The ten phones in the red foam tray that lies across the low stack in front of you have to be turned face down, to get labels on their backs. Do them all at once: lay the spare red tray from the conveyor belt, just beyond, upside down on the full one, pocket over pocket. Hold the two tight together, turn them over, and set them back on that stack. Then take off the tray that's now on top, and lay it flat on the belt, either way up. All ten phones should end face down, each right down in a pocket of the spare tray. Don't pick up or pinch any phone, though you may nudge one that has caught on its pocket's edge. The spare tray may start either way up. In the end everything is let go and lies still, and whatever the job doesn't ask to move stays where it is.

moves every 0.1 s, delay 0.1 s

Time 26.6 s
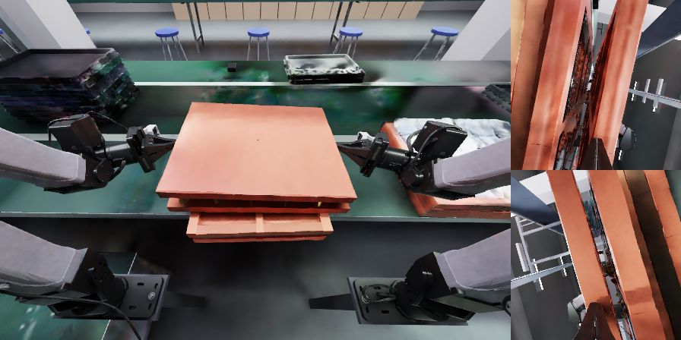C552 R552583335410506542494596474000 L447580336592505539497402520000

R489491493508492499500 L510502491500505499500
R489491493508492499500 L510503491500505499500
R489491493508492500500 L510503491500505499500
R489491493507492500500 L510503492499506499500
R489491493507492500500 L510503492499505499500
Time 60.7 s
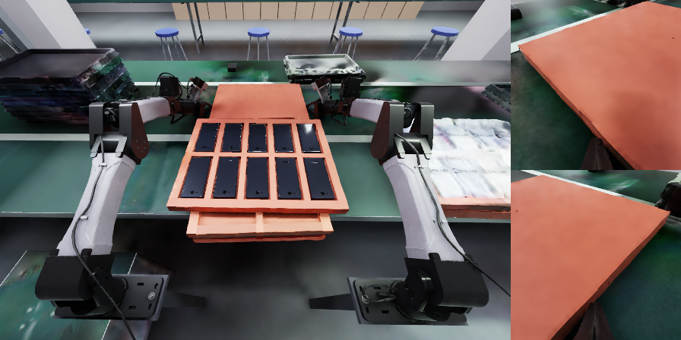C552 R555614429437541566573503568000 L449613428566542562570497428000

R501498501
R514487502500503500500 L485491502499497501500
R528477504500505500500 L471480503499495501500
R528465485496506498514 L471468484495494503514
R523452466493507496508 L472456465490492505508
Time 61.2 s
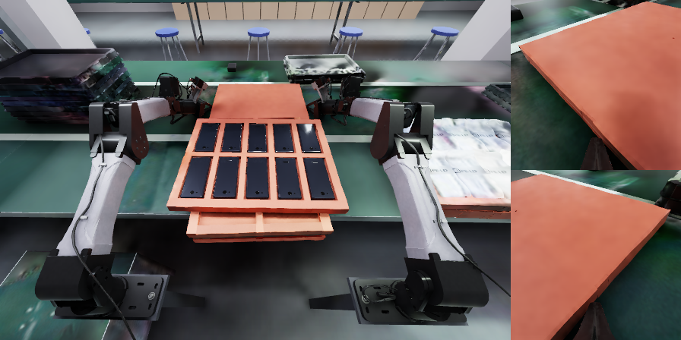C552 R555614428438543566574504567002 L448613428566542563570497429002

R521441451491507494508 L477445450488492507508
R517430451495506493500 L485433449491493509500
R513427453498504492508 L491430449492495510508
R512435450496503491507 L492435445490495510506
R511444447493502491509 L493443441488496510509
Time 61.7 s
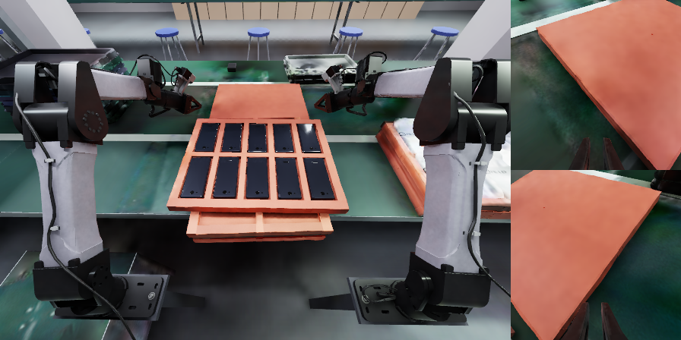C552 R560598408447559561580511559015 L440598410556557560577492437015

R510450444491502491506 L493450437485496510506
R508453440490501491509 L494454434484497511509
R508454438489500491507 L496455431483498511506
R508454437489499490509 L497456427482499511509
R506455436488499490506 L498456425481500511506
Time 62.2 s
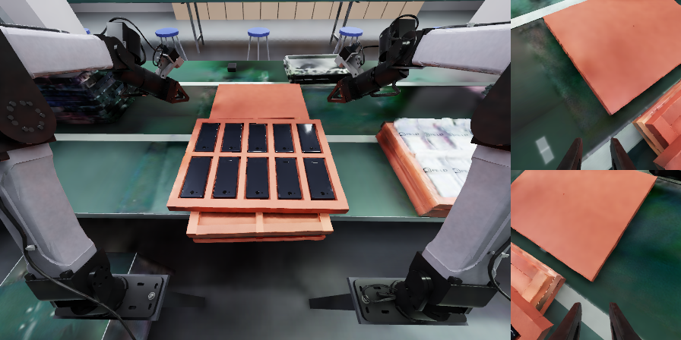C552 R563578385457575551584511553030 L437578388544573553582492443030

R505454435487498490509 L497455423481501511509
R503450436488497490507 L497451424482501511506
R501459455494496493509 L498458443488501509509
R501460452493496493506 L498456440488502509506
R501460448491495492500 L497455435486503510500
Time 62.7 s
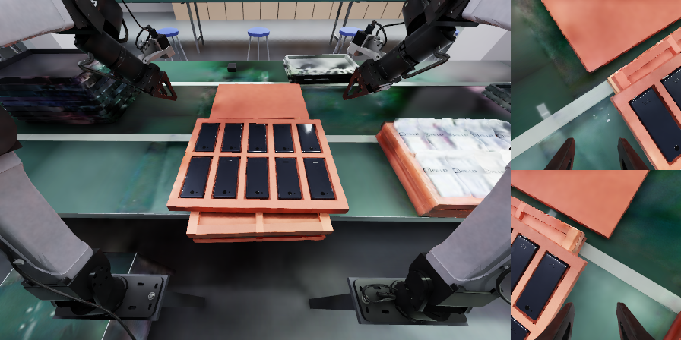C552 R565565365466587537585512551044 L436566368536585538583490445045

R501466459495496494500 L497462446489503508500
R500474472499496497500 L499470458493502505500
R500484484501497499500 L500481468495502503500
R500489493503497499500 L501485476497502502500
R499488498505497500500 L501484481
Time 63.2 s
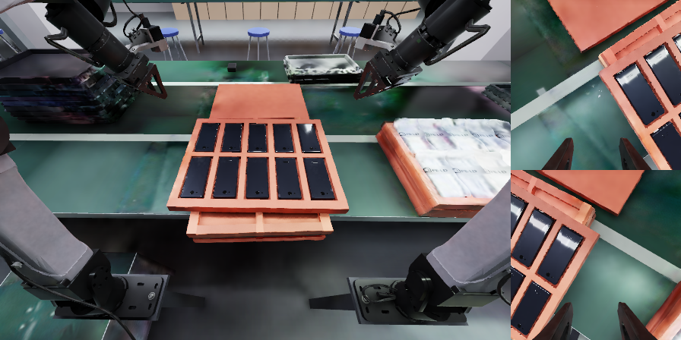C552 R565560355470591528585512551044 L435560359531590530583490445045

R499487501506497500500 L501483484
R498487501506498500500 L502483486
R499488501505498501500 L502486490
R499491501504499501500 L501493494
R498495502 L500500498
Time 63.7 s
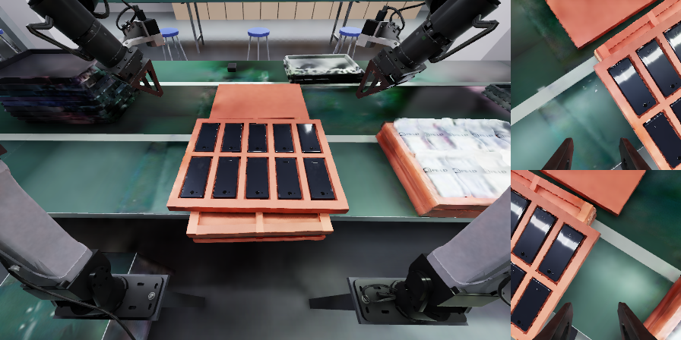C552 R565557354470590531584509554044 L436555355531590530582491443045

R499499502 L499503501
R499500503 L499503502
R499500503 L499503502
R499500503 L500503502
R499500502 L500503502
R499501502 L499502502
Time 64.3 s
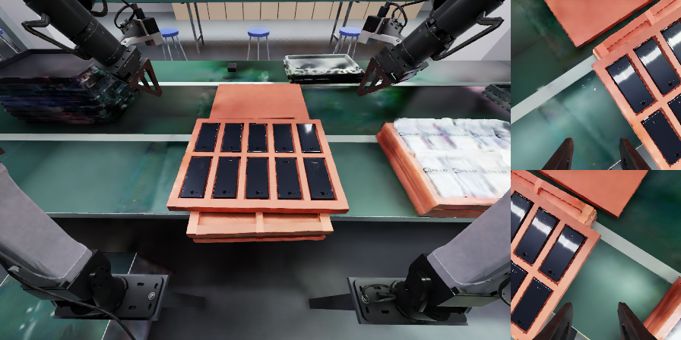C552 R565556354470590531584509554044 L436555355531590530582491443045

R500501502 L500502502
R500501502 L500503502
R500501502 L500503501
R500501502 L500503501
R501501502 L500503501
R501501502 L500503501
R501501502 L499503501
R500501502 L499503501
L500503500
L500502500
L499502500
L499502500
hold
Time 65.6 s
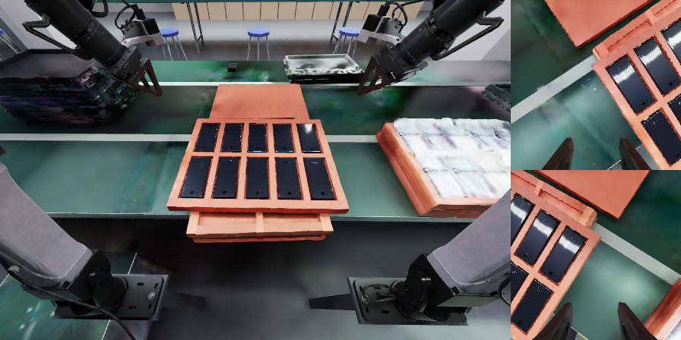C552 R565556354469590532583509554044 L436556355531590529582491443045

R500502500
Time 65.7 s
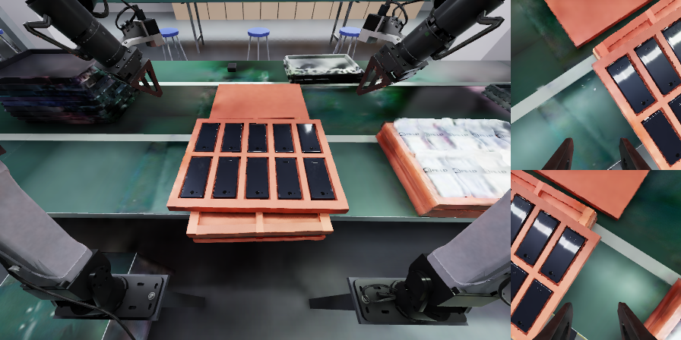C552 R565556354469590532583509554044 L436556355531591529582491443045

done
